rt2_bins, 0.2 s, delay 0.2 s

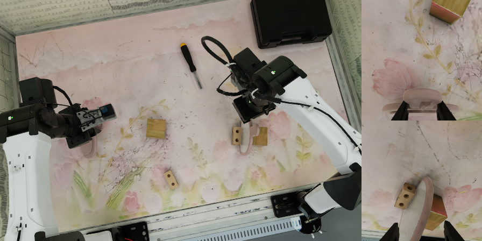R 306 -165 122, -13 -3 -99, 25 -97 0, 50. L 346 285 141, 5 -29 -95, -98 -18 0, 32. Camera 216 59 832, 14 -3 -99, -19 -98 0

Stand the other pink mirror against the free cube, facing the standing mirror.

0 132 111 130 127 121 100 117 126 113 138 107 125 123 255
